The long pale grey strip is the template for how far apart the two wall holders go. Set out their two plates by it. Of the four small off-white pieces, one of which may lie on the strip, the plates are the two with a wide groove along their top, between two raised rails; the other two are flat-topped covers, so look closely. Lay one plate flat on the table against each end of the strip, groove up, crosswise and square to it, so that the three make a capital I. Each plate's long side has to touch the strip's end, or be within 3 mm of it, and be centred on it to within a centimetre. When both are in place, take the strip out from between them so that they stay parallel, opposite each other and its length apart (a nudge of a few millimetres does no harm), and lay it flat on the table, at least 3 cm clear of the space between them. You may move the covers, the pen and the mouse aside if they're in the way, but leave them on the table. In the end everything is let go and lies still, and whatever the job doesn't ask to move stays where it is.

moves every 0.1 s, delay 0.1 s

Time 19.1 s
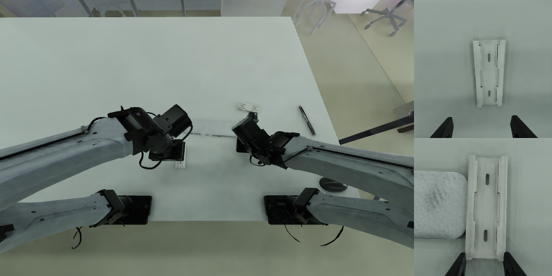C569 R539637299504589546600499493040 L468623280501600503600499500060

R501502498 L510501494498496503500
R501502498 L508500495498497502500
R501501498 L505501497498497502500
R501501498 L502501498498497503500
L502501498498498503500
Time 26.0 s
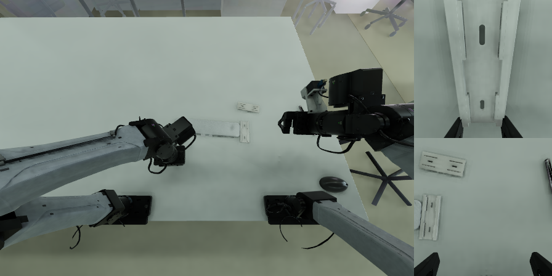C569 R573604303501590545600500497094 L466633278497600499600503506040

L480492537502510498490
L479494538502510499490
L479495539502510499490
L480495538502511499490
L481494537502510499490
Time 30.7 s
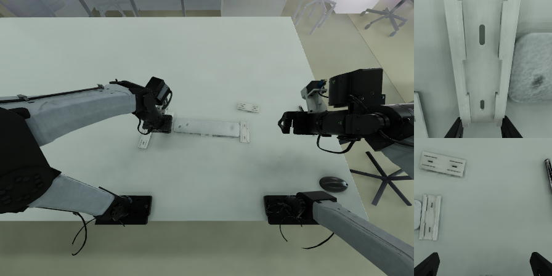C569 R573604303501590545600500497094 L453634310501600505600500492040

L502515493496499502490
L501514493496499502490
L500513492496499502490
L500513492496499502490
L500513492496499502490
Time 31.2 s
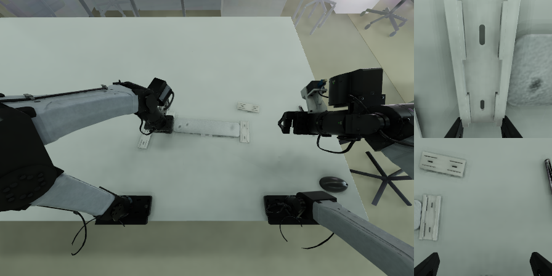C569 R573604303501589545600500497094 L454635310501600505600500492040

L500512493496499501490
L500507495
L500503498
hold
hold
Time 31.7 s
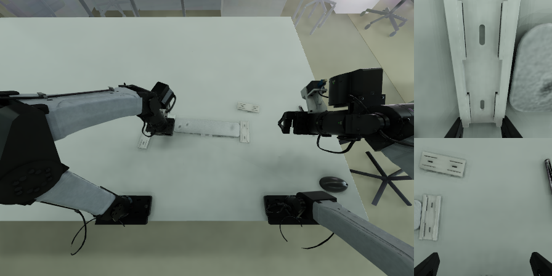C569 R573604303501589545600500497094 L454638308499600502600501493040

L501500499
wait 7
L501499499
hold
L500499499500501500527
L500499499500501500527
L500499499500501500525
L501497501
L501497501
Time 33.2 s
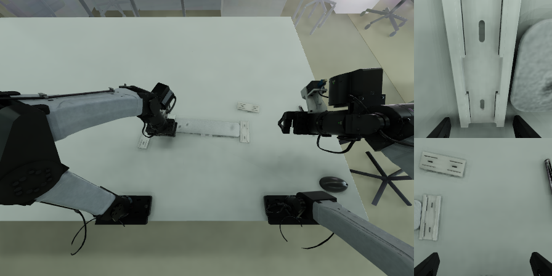C569 R573604303501589545600500497094 L454639308499600501600501493065

L500497501
L500490502
L499484502
L502472503501502500500
L506462505502504500500
L515461507502511499529
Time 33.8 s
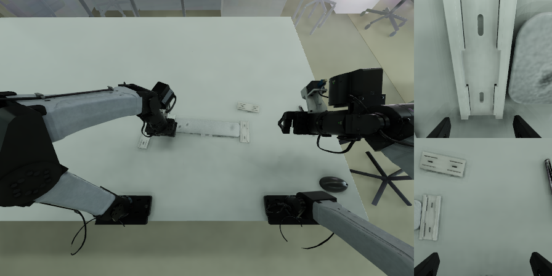C569 R573604303501589545600500497094 L455636307498600500600502492065

L521467505501518500529
L524478502499523501516
L525486501498525501500
L525494502498526502500
L525499502497527502500
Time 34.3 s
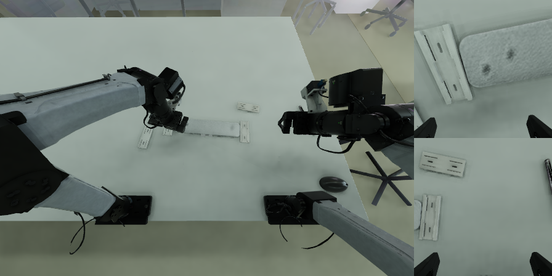C569 R573604303501589545600500497094 L465625310501600504595500470093

L526500503498528502500
L527499505499528501500
L527498506499528501500
L527498506499527501500
L527499506499528502500
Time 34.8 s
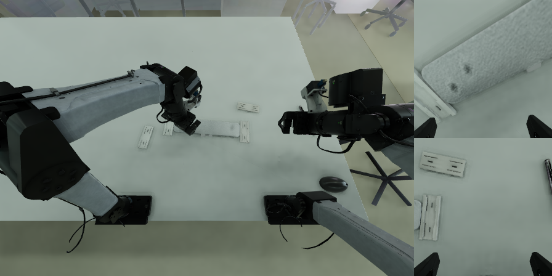C569 R573604303501589545600500497094 L477624310501600503580501441093

L527499505499528502500
L527500505499528502500
L526500505499528502500
L526500505499528502500
L526500505499528502500
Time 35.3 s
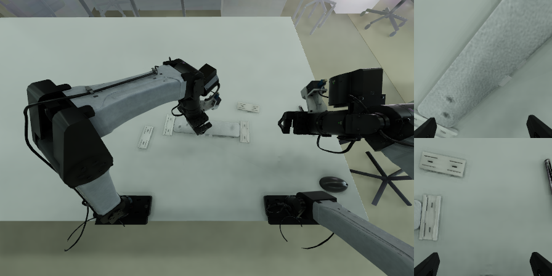C569 R573604303501589545600500497094 L489623312502600503556501417093

L526500505499528502500
L525500505498528502500
L524501504498528503500
L522502503498526503500
L514503500498521503500
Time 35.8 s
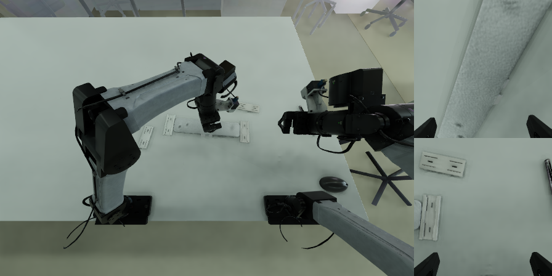C569 R573604303501589545600500497094 L502622314503600503527502404093

L511503500498518503500
L508502501498516503500
L509502503499514502500
L508504501498513503500
L505505499498510503500
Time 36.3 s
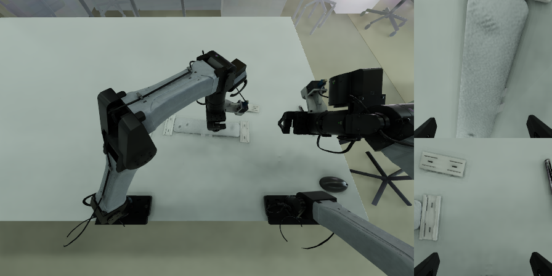C569 R573604303501589545600500497094 L507621315503600502507502400093

L505505500499509503500
L504505500498509503500
L506504502499509502500
L504505502499508502500
L500505499499506502500
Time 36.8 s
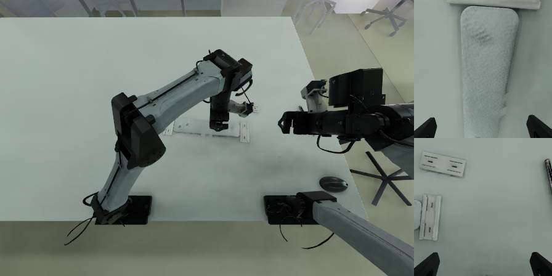C569 R573604303501589545600501497094 L511621315503600502497502400093

L498505500499504502500
L498505500499502502500
L498505501
L498505501
L499505501
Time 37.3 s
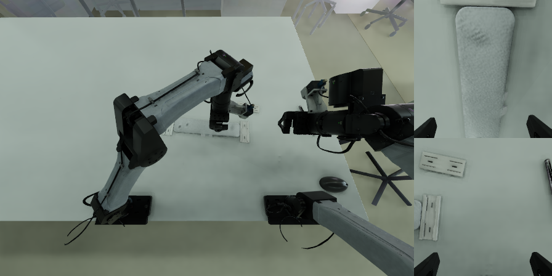C569 R573604303501589545600501497094 L511621315502600501494501400093

L499503501
hold
hold
hold
hold
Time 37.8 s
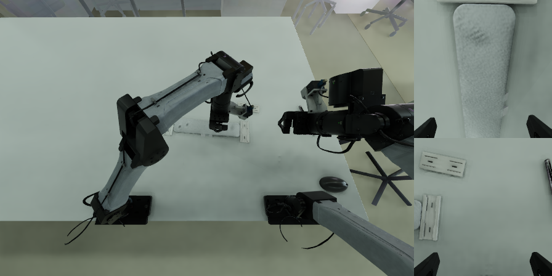C569 R573604303501589545600501497094 L511622315501600501493501400093

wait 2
L501513499
L502523498500501500500
L502525498
L505520500
L508514503503501496500
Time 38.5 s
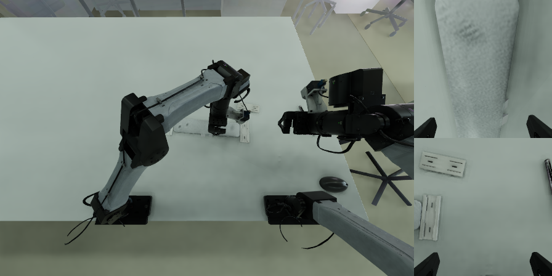C569 R573604303501589545600501497094 L509629314498600498493498400093

L507514502503501497500
L506508501502501497500
L506506501502501497500
L505505501502501497500
L504508499
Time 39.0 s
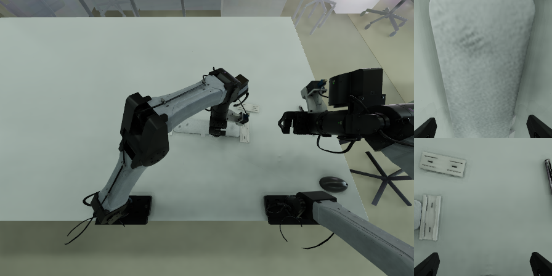C569 R573604303501589545600501497094 L510634314499600499492499400093

L504506499
L504505500
L504505500
L503504499
L503502499
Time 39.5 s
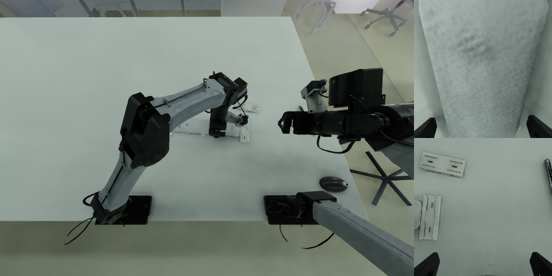C569 R573604303501589545600501497094 L510638314500600500492500400093

L503500499
L503499498
L502500498
L502499498
L502499498
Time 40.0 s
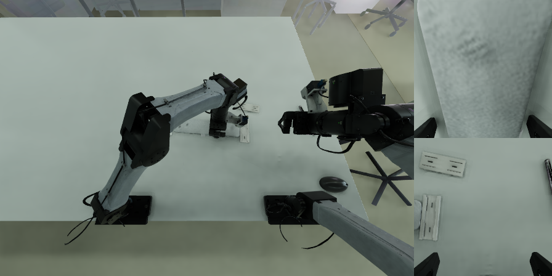C569 R573604303501589545600501497094 L511638315500600500492500400093

L502499498
L502499498
L502499498
L502498498
L502498498
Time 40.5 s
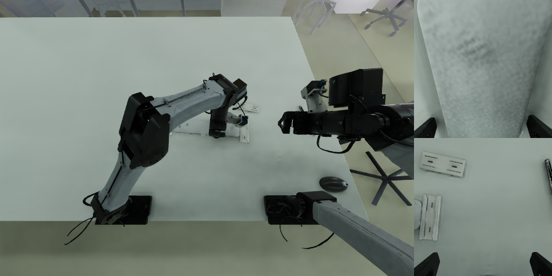C569 R573604303501589545600501497094 L511638315501600501492501400093

L501498498
L500499499
hold
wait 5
L500498499
L500498500
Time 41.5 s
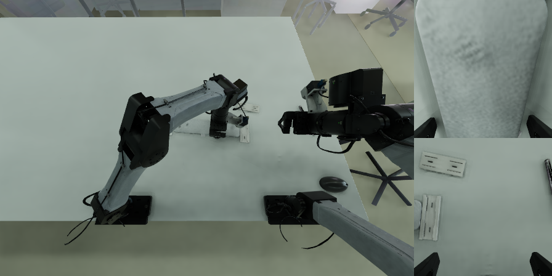C569 R573604303501589545600501497094 L511638314501600501491501400093

L499498500
L499498500
L499498500500499501460
L499498500500499501460
L499498501501499501460
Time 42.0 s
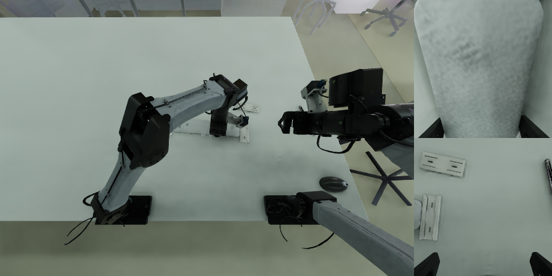C569 R573604303501589545600501497094 L511638314502600500491500400074

L499498502501500501460
L499498502501500501460
L499498502501500501460
L500492502
L501486503
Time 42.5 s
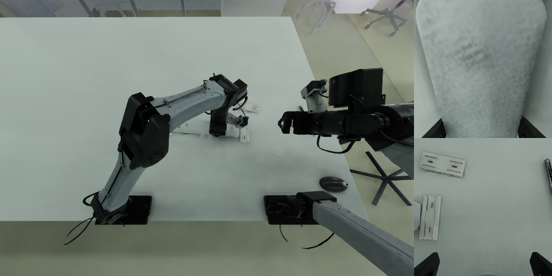C569 R573604303501589545600501497094 L511638313501600499491499400071

L502475503
L501468503
L499468488
L495472473
L493479468
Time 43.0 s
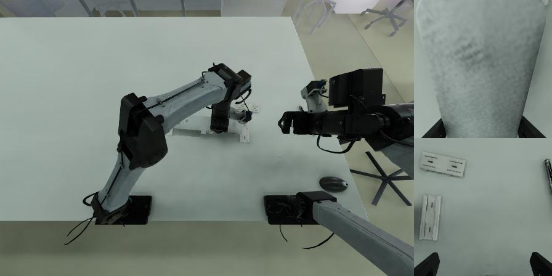C569 R573604303501589545600501497094 L512629313502600500491500400071

L495484464
L497492465502497499490
L496498465502496499490
L501500466503496498490
L504500466504496496490
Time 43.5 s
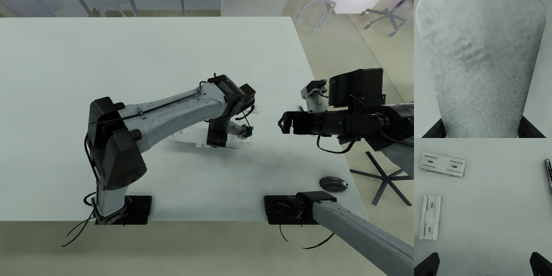C569 R573604303501589545600501497094 L508624295498600497489497401071

L503500465504496496490
L503508467504496496490
L504516470504496496490
L505516483503496496490
L506520494503496496490
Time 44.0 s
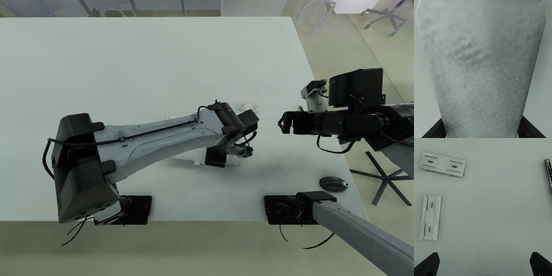C569 R573604303501589545600501497094 L506627278497600498488497401071

L508520504504496495490
L506521506503496496490
L505519506503497497490
L506516506503497497490
L504517505502498498490
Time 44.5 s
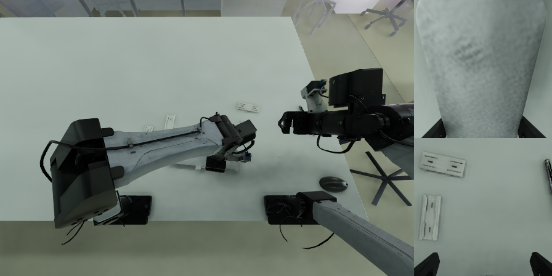C569 R573604303501589545600501497094 L507632277500600499490499401071

L502516504
L501515504
L500514503501498500521
L500513503501498500521
L499512503501498501519
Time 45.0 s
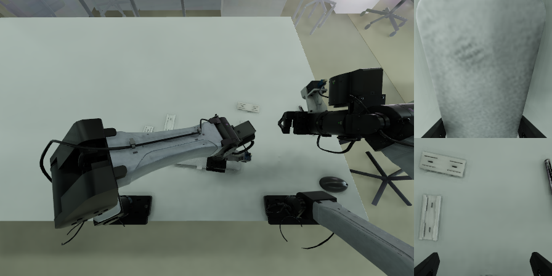C569 R573604303501589545600501497094 L508634277502600500490500401081

L499512503
L499511503
L499511502
L499502502
L499492501
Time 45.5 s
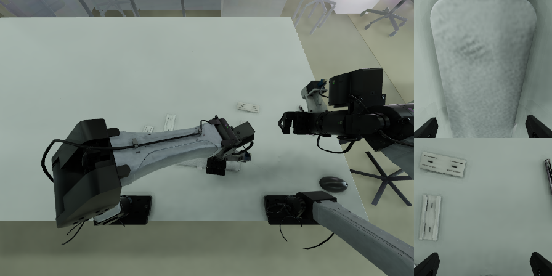C569 R573604303501589545600501497094 L508636277502600501491501400091

L496476502500498500500
L493462503500497499500
L479448508500492495500
L465437513501487492500
L450434516501482489500
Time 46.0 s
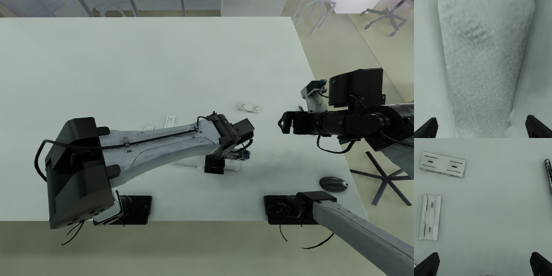C569 R573604303501589545600501497094 L505629279502600501495501400091

L442441513500481489500
L440451509499481490500
L442455508499481490500
L444455508499481490500
L444454508500481489500
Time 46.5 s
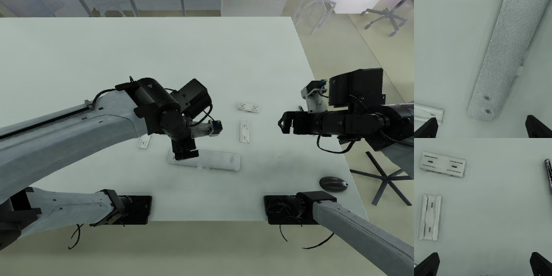C569 R573604303501589545600501497094 L482608288514599507524504403091

L445455507501482489500
L445456505501483489500
L454462502501488491500
L463466501501491492500
L483474498502498493500
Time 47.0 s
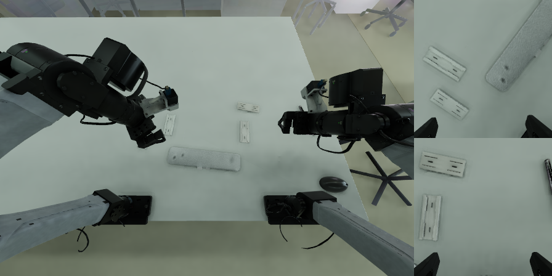C569 R573604303501589545600501497094 L459594294521596515552502415091

L495480496502502495500
L502486494502504496500
L504486496503504496500
L504487498503503496500
L504487498504503496500
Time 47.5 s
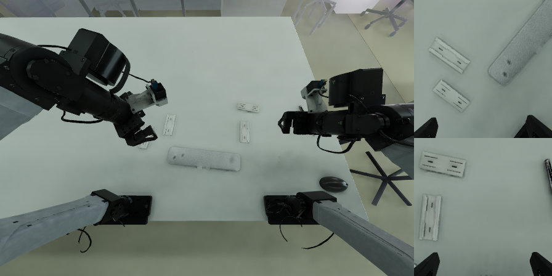C569 R573604303501589545600501497094 L455591294523596515555500417091

L503488498503503497500
L502491499502502498500
L501496500
hold
hold
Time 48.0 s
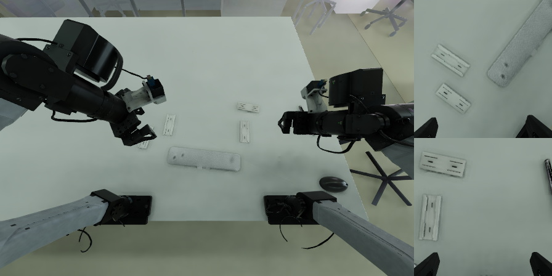C569 R573604303501589545600501497094 L456587294526595517553501415091

hold
hold
hold
hold
hold
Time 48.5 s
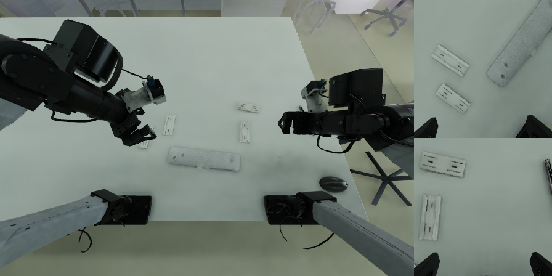C569 R573604303501589545600501497094 L456587294526595517553501415091

hold
hold
hold
hold
hold
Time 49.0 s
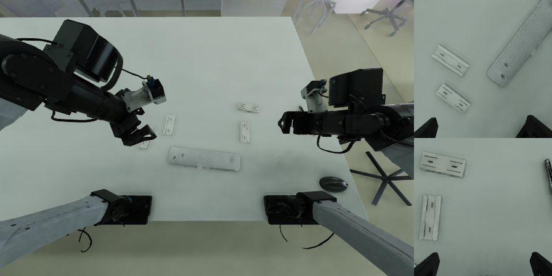C569 R573604303501589545600501497094 L456587294526595517553501415091

hold
hold
hold
hold
hold
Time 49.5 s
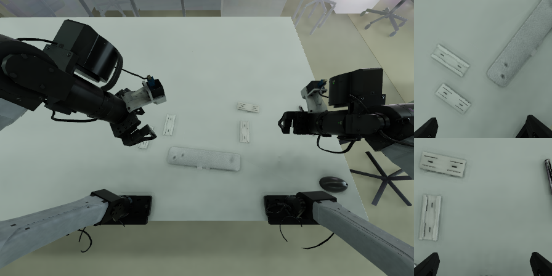C569 R573604303501589545600501497094 L456587294526595517553501415091

done
